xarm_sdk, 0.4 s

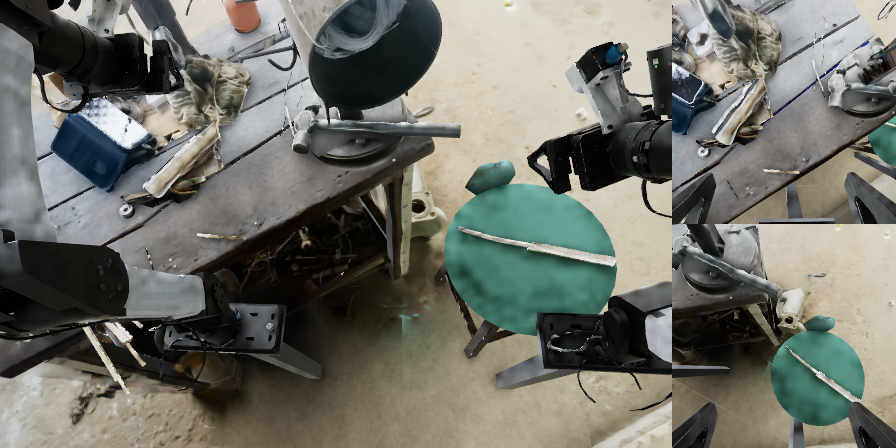R 211 -212 211, 54 33 -77, 41 -90 -10, 95. L 278 355 306, 46 -1 -89, 0 -100 1, 95. Camera -122 -3 708, 41 17 -90, 7 -99 -15
right.set_servo_cartesian([211.3, -212.5, 211.1, -172.7, -38.8, 20.0])
right.set_gripper_position(850)
left.set_servo_cartesian([278.2, 355.2, 306.3, 179.3, -27.5, 0.4])
left.set_gripper_position(850)

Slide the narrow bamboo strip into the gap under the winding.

right.set_servo_cartesian([202.4, -94.7, 182.2, -170.0, -52.2, 28.7])
